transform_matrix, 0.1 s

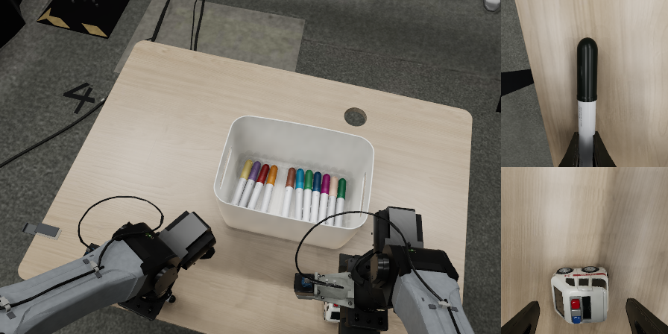R 235 -152 40, -3 23 -97, 99 16 1, 82. L 171 180 21, 2 24 -97, 99 -13 -1, 13. Camera 61 -35 807, 44 12 -89, 27 -96 0
right matrix: -0.159 0.987 -0.031 0.235 0.959 0.162 0.233 -0.152 0.235 0.008 -0.972 0.040; gripper: 0.082
left matrix: 0.127 0.992 0.019 0.171 0.961 -0.128 0.245 0.180 0.245 -0.013 -0.969 0.021; gripper: 0.013

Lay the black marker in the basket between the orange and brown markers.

right matrix: -0.129 0.991 -0.041 0.233 0.963 0.135 0.234 -0.148 0.238 -0.009 -0.971 0.025; gripper: 0.081
left matrix: 0.232 0.966 0.116 0.196 0.948 -0.251 0.194 0.158 0.217 0.065 -0.974 0.077; gripper: 0.000
